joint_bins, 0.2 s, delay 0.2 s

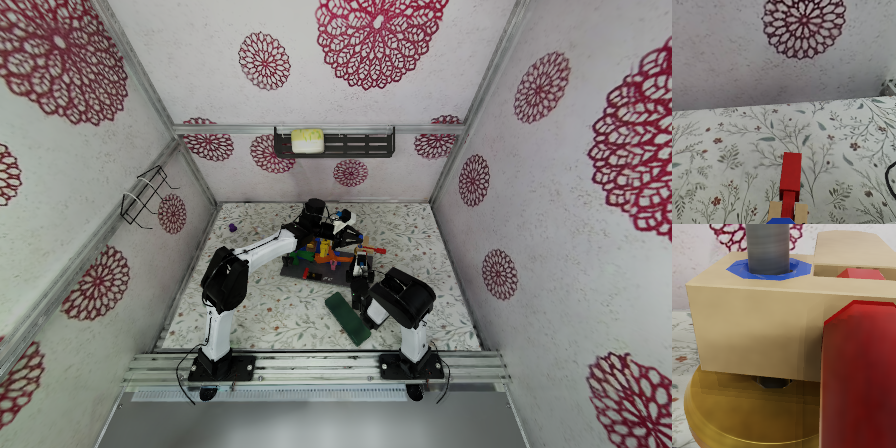R joints 42 108 19 82 45 4, 348 -155 113, 100 -6 -7, -6 -100 2, 28. L joints -37 120 97 1 56 20, 352 -145 239, -11 -97 -23, -99 12 -2, 15. Camera -118 -61 887, 64 -1 -77, -1 -100 0

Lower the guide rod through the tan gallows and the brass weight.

128 128 128 128 128 128 74 128 128 128 126 127 129 36
